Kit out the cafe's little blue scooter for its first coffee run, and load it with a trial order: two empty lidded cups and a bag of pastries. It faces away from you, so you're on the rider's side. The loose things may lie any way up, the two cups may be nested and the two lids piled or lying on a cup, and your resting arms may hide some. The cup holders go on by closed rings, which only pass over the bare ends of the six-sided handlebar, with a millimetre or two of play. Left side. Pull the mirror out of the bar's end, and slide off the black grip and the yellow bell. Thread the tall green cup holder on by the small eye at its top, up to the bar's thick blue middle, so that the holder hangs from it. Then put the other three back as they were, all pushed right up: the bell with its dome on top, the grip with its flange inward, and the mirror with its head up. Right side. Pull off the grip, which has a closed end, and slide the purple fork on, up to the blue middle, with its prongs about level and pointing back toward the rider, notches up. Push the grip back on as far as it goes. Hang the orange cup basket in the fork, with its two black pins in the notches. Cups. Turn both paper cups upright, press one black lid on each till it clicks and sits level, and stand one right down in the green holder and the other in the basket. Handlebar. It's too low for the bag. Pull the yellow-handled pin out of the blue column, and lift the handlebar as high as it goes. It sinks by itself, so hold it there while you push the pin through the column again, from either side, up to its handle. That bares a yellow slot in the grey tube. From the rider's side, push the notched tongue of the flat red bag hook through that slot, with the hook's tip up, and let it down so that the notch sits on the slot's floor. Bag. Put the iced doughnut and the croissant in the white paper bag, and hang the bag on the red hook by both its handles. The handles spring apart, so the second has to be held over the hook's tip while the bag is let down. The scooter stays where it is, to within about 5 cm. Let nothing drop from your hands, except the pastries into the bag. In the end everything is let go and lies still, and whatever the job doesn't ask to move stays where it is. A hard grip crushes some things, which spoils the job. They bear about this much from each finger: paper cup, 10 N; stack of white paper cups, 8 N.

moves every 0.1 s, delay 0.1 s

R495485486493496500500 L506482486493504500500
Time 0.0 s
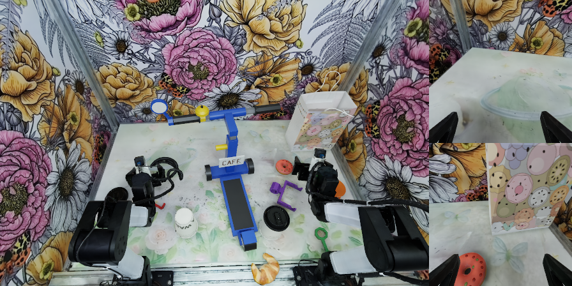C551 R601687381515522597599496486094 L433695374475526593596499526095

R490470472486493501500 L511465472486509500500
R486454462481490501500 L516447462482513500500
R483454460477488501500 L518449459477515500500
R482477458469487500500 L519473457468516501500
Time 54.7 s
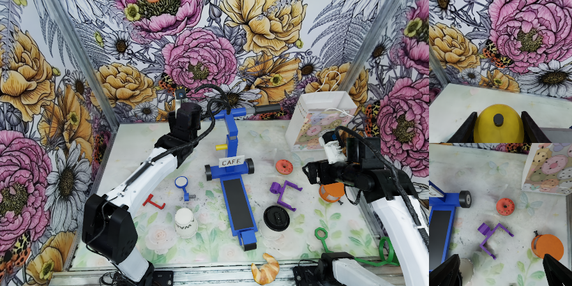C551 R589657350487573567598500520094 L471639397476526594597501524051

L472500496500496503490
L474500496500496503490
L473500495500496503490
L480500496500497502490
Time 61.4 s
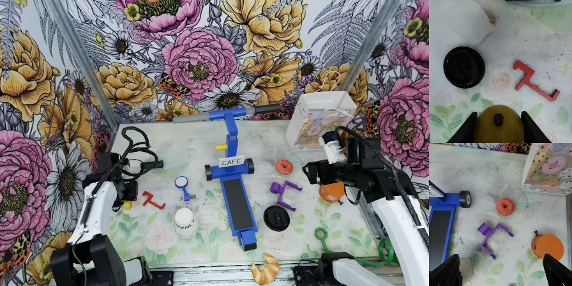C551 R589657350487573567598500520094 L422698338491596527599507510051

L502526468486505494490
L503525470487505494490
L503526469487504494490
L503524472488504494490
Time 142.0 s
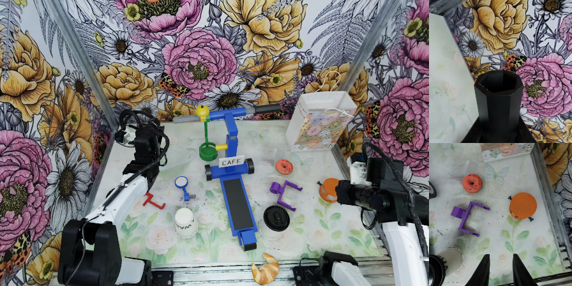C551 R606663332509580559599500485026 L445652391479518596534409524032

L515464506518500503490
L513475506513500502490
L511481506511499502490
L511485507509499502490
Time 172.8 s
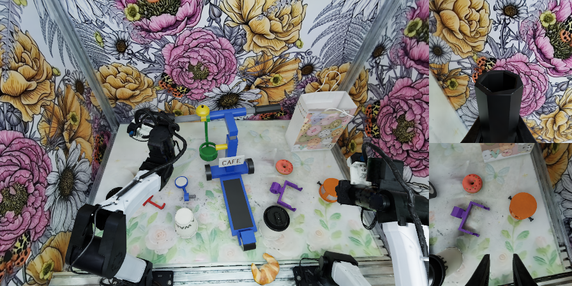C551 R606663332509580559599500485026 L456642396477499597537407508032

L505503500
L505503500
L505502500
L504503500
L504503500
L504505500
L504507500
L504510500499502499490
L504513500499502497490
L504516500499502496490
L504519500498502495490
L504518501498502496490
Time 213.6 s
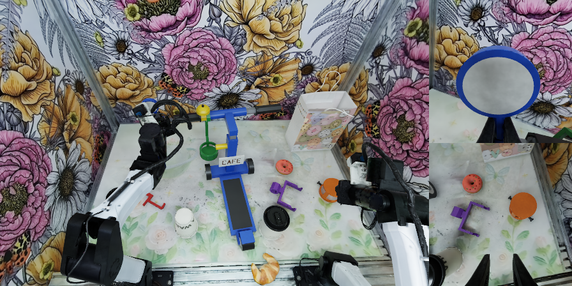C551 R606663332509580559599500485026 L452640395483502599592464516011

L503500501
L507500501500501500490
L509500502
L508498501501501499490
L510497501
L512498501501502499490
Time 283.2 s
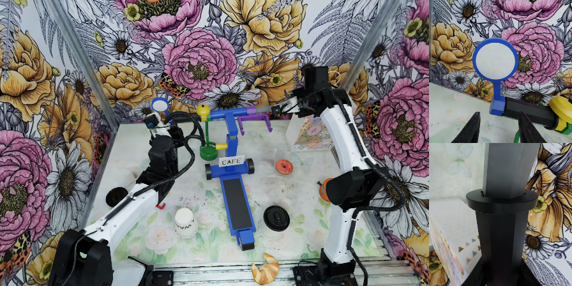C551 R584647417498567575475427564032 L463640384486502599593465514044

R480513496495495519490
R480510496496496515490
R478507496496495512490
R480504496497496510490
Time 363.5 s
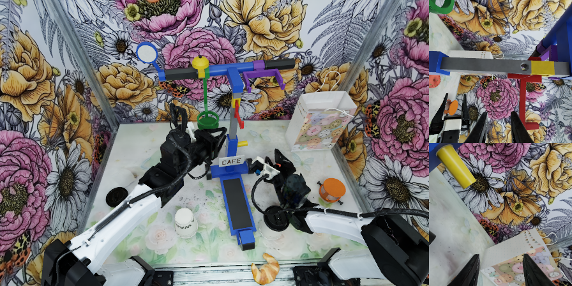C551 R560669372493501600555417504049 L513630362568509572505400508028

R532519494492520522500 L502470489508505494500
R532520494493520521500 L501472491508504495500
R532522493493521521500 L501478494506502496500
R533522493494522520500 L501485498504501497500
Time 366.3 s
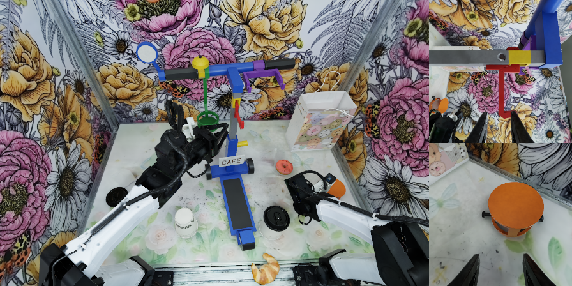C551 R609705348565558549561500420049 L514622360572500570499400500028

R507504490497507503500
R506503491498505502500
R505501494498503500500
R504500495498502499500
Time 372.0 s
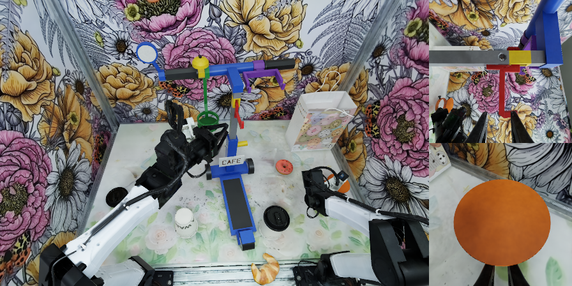C551 R621707351566561544555500417015 L514622360572500570500400501028

R500493503
R500492504
R500492505
R500493505
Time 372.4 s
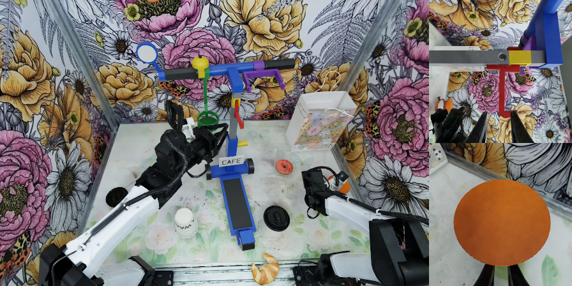C551 R621706351566561543555499417015 L514622360572500570500400501028

R500495503
R500497501
hold
hold
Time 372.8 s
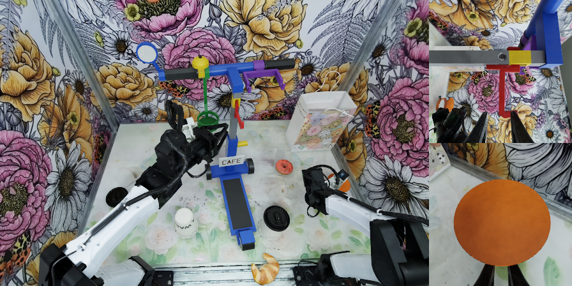C551 R621705352566561544555500417015 L514622360572500570500400501028

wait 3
R496492501502496496490 L492496488501502505500
R492485502504492493490 L483492476501505509500
R489480503505489491490 L477488467503506512500
R488481502504487489490 L474484463504508513509
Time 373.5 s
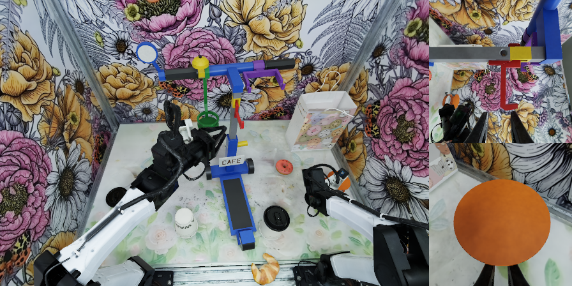C551 R619700353565556551560502420016 L510621354573504568505400501028

R488484501503487488490 L476485463504509515509
R488485501503487488490 L477489464503510516505
R487484501504487487490 L478493462502510517505
R487482502505487487490 L478495461501510517505
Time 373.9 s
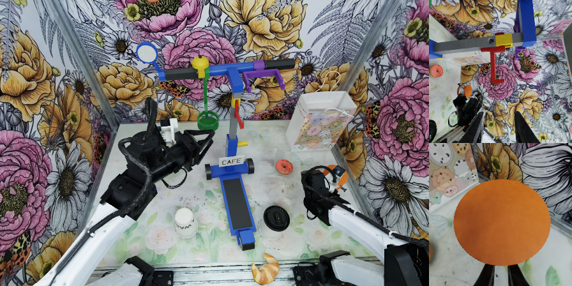C551 R614693354563547562570500429016 L501615343577510563517402495038

R486482502505487487490 L478496460501511517500
R485480502505487487490 L477496460501511517505
R484480501505487487490 L477497459501511517505
R484481501506487488490 L478498458501511517500
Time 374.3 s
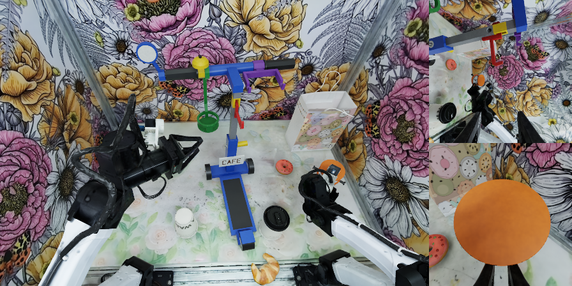C551 R609686354558536573579495439016 L493611332579520558530405491045

R483481500506487488490 L478498457500512517505
R482481500506487487490 L478499456500512517505
R480480500506487487490 L479499455499513517500
R477476499508486486490 L488506467497512512500
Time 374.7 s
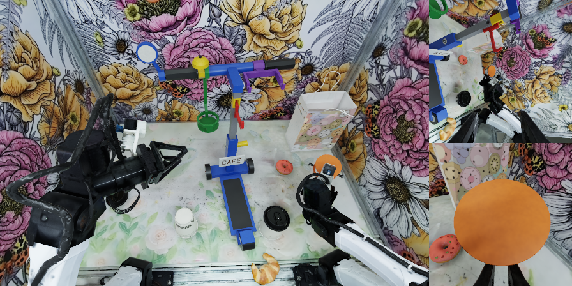C551 R604679354551524582586490450016 L484605320578528555544411484049

R473472498509484485490 L497512480495510508500
R469468497511482484490 L503516488494508504500
R467466496511482483490 L503509494496505502500
R466466495512482483490 L503504497499504501500
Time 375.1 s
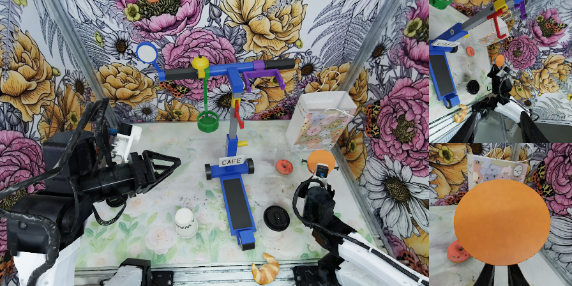C551 R595670353538509592591481464016 L483607315579535549548414484049

R466465495512482483490 L502502498499503500500
R475475496509487487490 L502501499
R473475496510486487490
R468474495510484486490
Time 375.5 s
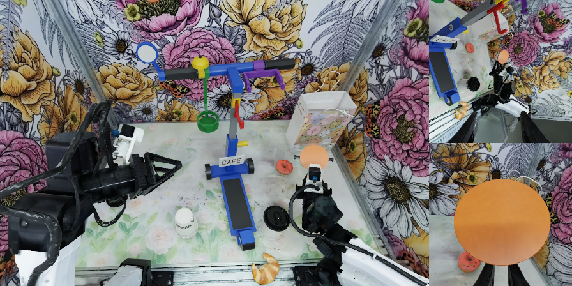C551 R587660351527496596592472473016 L484608315581536547548414484049

R471480496509485489490
R468476495510484489490
R465474494511483487490
R468478495510484489490
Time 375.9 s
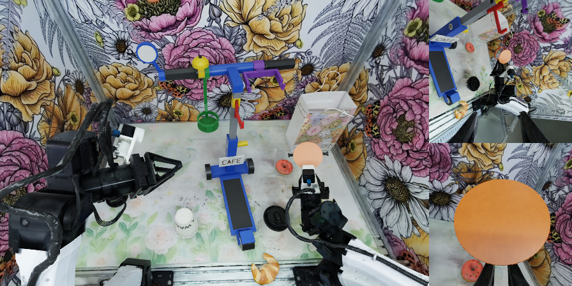C551 R579653349514487598591463482016 L484608315581536547548414484049

R465474494511484488490
R462470492513483488490
R465472492512484490490
R463468492513484490490
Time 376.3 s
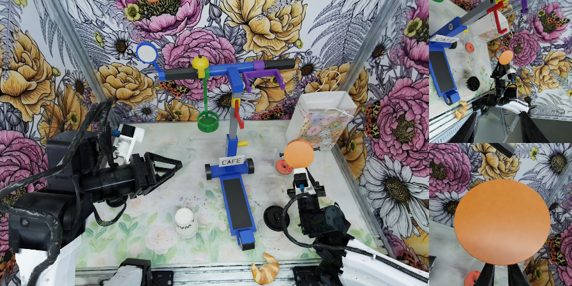C551 R571648347500479598588453490016 L484608315581536547548414484049

R461463491515484489490
R464465491514485491490
R462465489515484490490
R460465487516483489490
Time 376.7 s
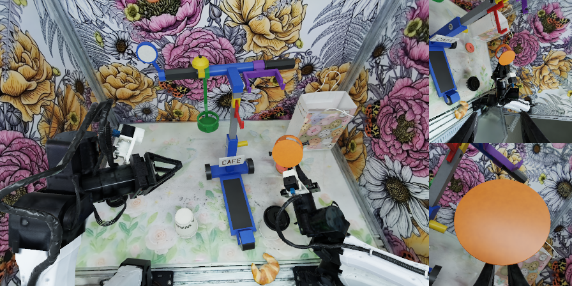C551 R561642346487472595582444495016 L484608315581536547548414484049

R464468487515484492490
R461466486517484491490
R459466485518483490490
R463470486516485492490
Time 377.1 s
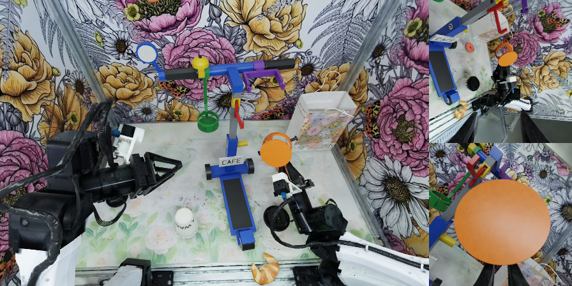C551 R551636344472465590576435498016 L484608315581536547548414484049

R462469483517484491490
R459468481518484491490
R464473483516486492490
R461474482518485491490
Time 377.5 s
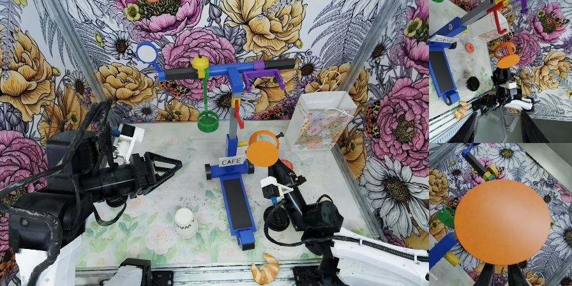C551 R541629341459459581569428499016 L484608315581536547548414484049

R459474481519484490490
R464477482517486492490
R461476479518485492490
R459477477520484491490
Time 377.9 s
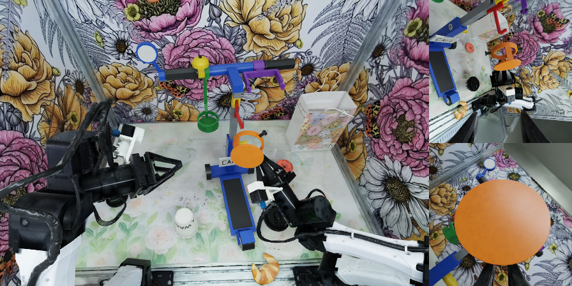C551 R531626339447455572561421497015 L484608315581536547548414484049

R466480480517486493490
R466483480517486493490
R469485479517486494490
R467486480517486494490
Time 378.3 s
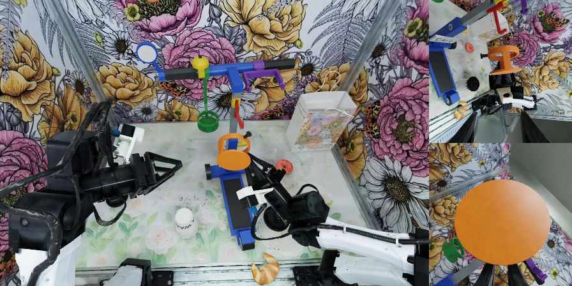C551 R521622336436453560554416493015 L484608315581536547548414484049

R476488482514489496490
R480488482513490497490
R482488482512490498490
R482489484511491498490
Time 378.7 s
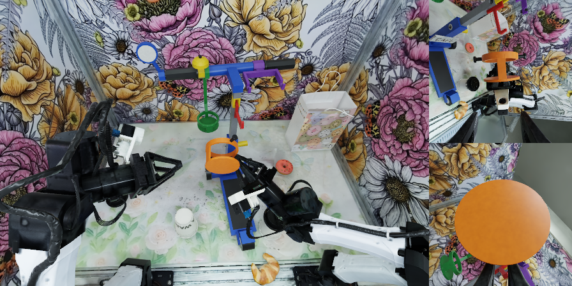C551 R515621333429452551550414489015 L484608315581536547548414484049

R483491485510491498490
R485493486509492498490
R486493487509492499490
R486494487508493499490
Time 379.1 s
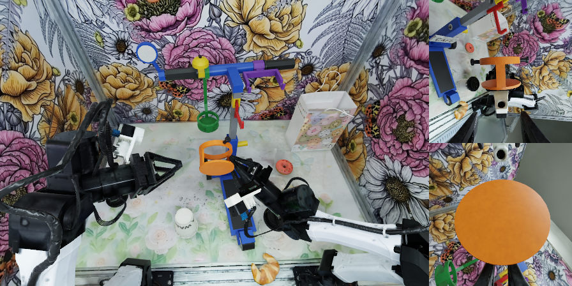C551 R511620331425452545548413486015 L484608315581536547548414484049

R486495487508493498490
R489494488507493500490
R492494489506494500490
R493497491505495500490
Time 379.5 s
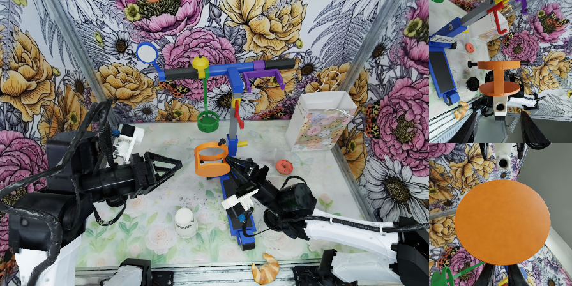C551 R509619330423452541546413485015 L484608315581536547548414484049

R495497491504496501490
R495496492504496501490
R495496492504496501490
R497496493503496501490
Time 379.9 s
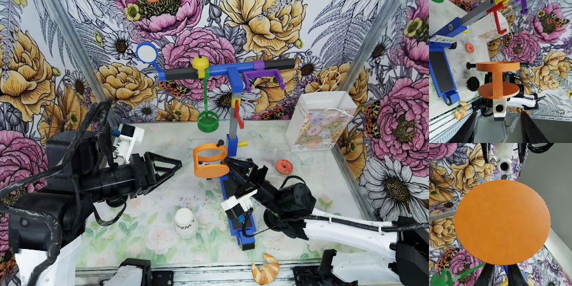C551 R508620329422452540546413484015 L484608315581536547548414484049

R499496495503497502490
R500496496
R500498499
hold
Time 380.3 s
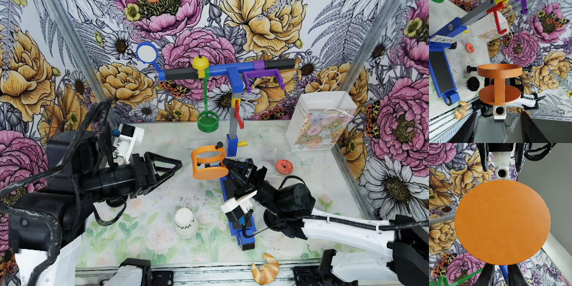C551 R508618328422449536548414483015 L484608315581536547548414484049

hold
hold
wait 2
L510503504501499500500
L517506507
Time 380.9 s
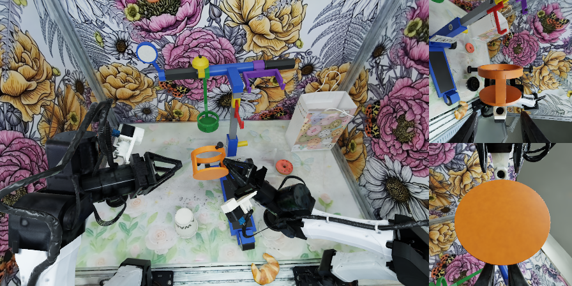C551 R507618328422449536548414483015 L484608315580536547548414484049

L521508511501498500500
L513506517501494500500
L510504520501492500500
L508505519500493500500
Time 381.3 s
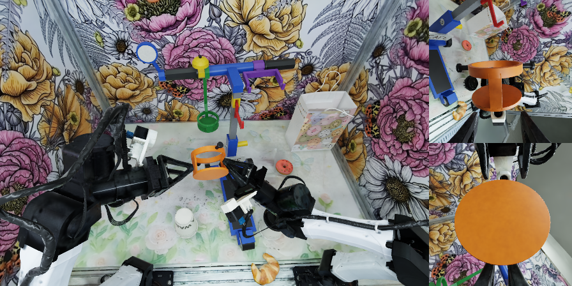C551 R507618328422449536548414483015 L490610315581536546548414482049

L508505515500495500500
L507505514499496500500
L508506513499497500500
L509507512
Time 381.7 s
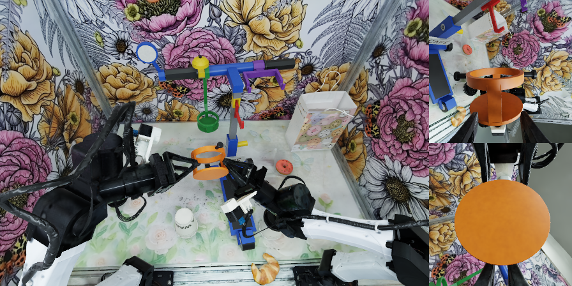C551 R507618328422449536548414483016 L492610318580535548548414482049

L509509512
L507508510
L505506509
L503505507
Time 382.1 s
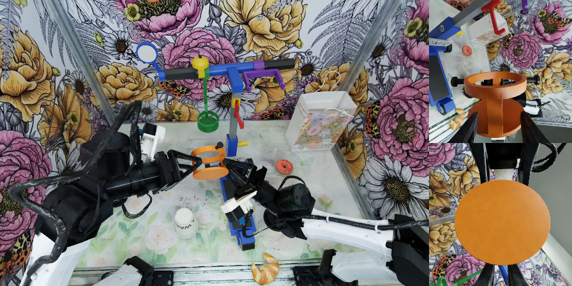C551 R507618328422449536548414483016 L494611319580535549548414482049

L503505505
L503506505
L503506504
L502505504
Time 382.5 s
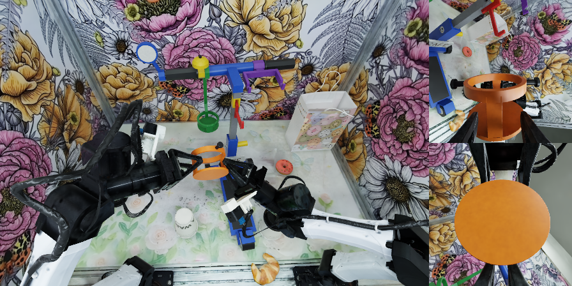C551 R507618328422449536548414483016 L494612320580535549548414483049

L501503502
hold
hold
hold
